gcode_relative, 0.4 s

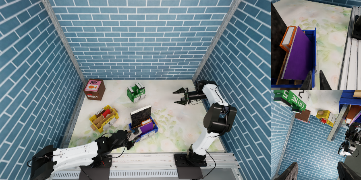R 341 -224 255, 12 93 -35, -94 0 -34, 64. L 120 36 120, 36 -79 -50, -91 -42 1, 14. Camera -130 60 895, 65 -1 -76, -1 -100 1

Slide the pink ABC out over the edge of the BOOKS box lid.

T1 G91 G1 X0.0 Y0.0 Z0.0 A0.0 B0.0 C0.0 S64.1
T2 G91 G1 X18.5 Y-8.7 Z33.7 A-2.7 B-1.4 C1.3 S13.6
